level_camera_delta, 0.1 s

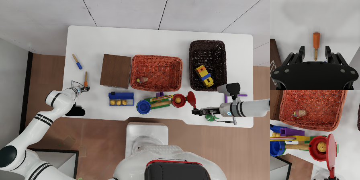R 294 751 -46, -50 86 -9, 85 51 16, 16. L -307 874 84, -6 97 25, -100 -6 0, 42. Camera 955, -1 100 8, 100 1 0

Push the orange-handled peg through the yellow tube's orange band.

R500500500500500500484 L496507501500502500501
